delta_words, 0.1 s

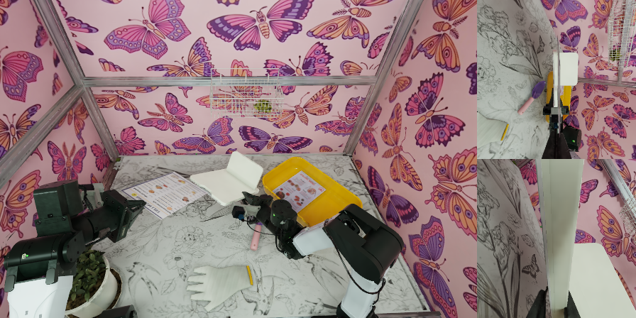R 33 693 508, -61 11 78, 34 -86 38, 12. L -230 509 344, 44 50 75, 34 -86 38, 0. Camera 852, 1 71 70, 100 -2 0

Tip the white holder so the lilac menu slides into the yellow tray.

R down 3 tipaway 0 close 12 L right 1 down 3 tipaway 0 close 1
